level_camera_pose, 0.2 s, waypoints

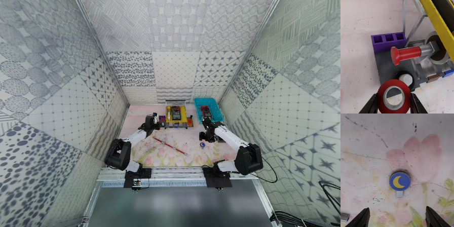R 298 791 345, 0 100 3, 99 1 -16, 69. L -114 769 503, 33 64 70, 94 -19 -27, 41. Camera 887, 0 77 63, 100 0 0
R575698336500600503599501484069 L472692376533564570594481473041

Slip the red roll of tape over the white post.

R575698334500600500599500486070 L479693380533561572594478475030
